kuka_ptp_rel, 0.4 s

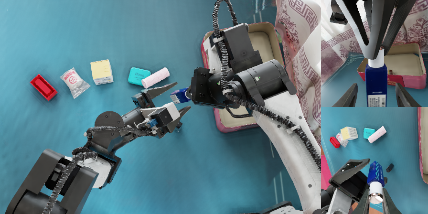R joints 19 86 77 -63 -22 30, 287 -66 199, 16 45 -88, -9 -88 -46, 19. L joints -29 100 20 75 32 23, 294 -35 146, 48 -87 -7, -83 -43 -35, 57. Camera 60 19 1058, 23 -1 -97, -6 -100 0

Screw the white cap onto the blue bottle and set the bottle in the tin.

R: PTP_REL {A1 0.00, A2 0.00, A3 -0.16, A4 0.00, A5 0.00, A6 0.00}
R: GRIP(5.6)
L: PTP_REL {A1 -0.13, A2 -0.52, A3 -0.17, A4 -0.58, A5 -0.36, A6 0.08}
L: GRIP(48.6)
